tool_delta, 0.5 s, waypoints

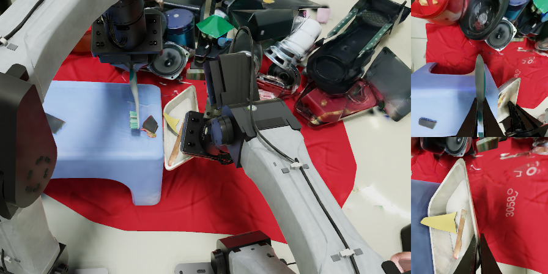R 69 601 346, -19 90 40, 98 22 -1, 8. L -53 516 436, 5 98 17, 99 -7 9, 10. Camera 711, 11 85 51, 99 -13 0

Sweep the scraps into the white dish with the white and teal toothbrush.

R500500500500500500492 L506490493498499506490
